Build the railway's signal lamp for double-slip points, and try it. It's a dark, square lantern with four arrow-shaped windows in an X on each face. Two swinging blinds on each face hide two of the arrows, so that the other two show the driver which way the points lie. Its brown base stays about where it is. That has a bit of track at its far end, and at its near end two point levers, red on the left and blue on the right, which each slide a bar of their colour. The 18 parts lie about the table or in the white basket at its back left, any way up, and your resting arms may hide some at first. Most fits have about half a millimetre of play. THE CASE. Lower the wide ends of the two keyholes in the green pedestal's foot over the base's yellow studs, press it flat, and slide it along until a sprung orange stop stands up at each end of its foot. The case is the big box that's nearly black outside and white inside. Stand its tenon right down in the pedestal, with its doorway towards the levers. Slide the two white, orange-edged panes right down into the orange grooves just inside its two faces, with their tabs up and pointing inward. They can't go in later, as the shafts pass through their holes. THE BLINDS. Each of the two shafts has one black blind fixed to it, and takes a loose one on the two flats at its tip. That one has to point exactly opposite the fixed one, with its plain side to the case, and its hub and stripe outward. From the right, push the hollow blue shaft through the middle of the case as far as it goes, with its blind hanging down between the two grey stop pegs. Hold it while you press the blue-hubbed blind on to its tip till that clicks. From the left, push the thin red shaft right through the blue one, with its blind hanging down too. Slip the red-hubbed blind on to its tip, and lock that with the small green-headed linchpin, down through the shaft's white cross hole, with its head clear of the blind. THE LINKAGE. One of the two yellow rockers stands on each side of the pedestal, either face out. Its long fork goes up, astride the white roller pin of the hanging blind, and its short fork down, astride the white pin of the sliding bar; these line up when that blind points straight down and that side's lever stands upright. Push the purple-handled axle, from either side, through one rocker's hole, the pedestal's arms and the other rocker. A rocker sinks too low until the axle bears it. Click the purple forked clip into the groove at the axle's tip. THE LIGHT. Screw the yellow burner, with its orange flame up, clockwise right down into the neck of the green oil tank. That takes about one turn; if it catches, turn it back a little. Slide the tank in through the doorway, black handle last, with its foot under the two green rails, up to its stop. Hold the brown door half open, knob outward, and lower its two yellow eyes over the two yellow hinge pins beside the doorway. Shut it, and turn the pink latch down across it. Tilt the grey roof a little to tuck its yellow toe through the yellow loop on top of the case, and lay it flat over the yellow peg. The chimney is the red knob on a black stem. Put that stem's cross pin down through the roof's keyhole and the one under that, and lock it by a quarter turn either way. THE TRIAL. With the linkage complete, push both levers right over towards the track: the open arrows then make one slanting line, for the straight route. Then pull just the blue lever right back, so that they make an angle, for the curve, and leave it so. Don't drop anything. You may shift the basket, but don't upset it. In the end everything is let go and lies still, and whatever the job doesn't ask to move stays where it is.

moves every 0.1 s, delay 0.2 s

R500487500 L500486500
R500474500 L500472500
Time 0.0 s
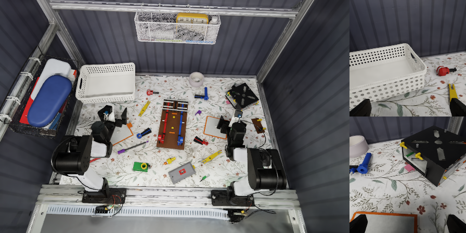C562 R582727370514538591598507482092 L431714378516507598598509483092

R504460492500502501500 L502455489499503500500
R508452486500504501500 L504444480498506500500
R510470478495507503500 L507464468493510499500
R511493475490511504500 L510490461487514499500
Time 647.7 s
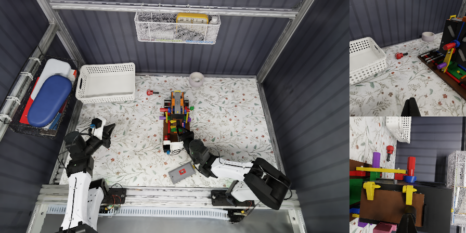C562 R510706347454517587492401515000 L437697344550523583586501449000

R503501498
R503503498
R501504499
R500504499
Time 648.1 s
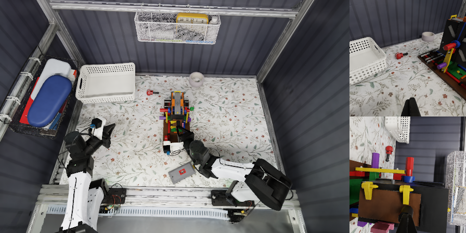C562 R510705346455516588492401514000 L437697344550523583586501449000

R500502499
hold
hold
hold
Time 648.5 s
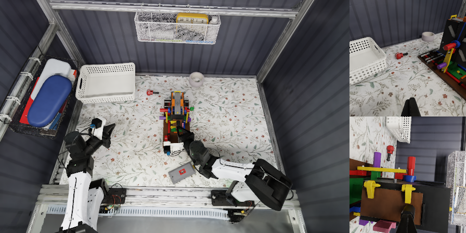C562 R511706346455517588491401515000 L437697344550523583586501449000

hold
hold
R505503497498502500500
R510506493496505499500
R516509497493508498500
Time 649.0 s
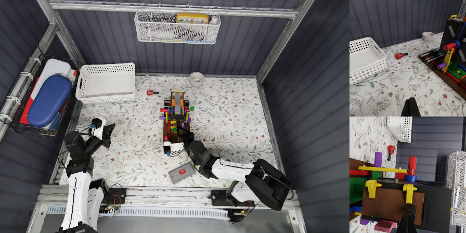C562 R511706346455517588491402515000 L437697344550523583586501449000

R518511502491510498500
R519513507491511497500
R514512507492509498500
R511507508494509499500
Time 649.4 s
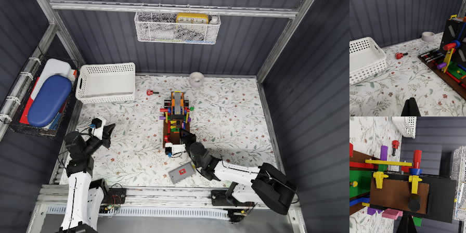C562 R515710344462525589488403523000 L437697344550523583586501449000

R509501509495508501500
R509498510496508501500
R509497510496508502500
R508497509496508502500
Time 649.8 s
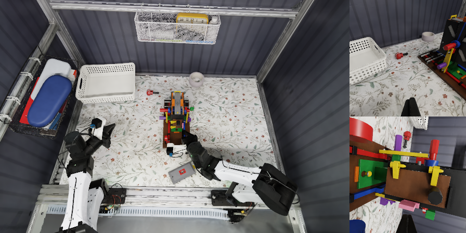C562 R518713344468531589487405528000 L437697344550523583586501449000

R508497509496507502500
R505495508497506502500
R503494507499504503500
R501493506500503503500
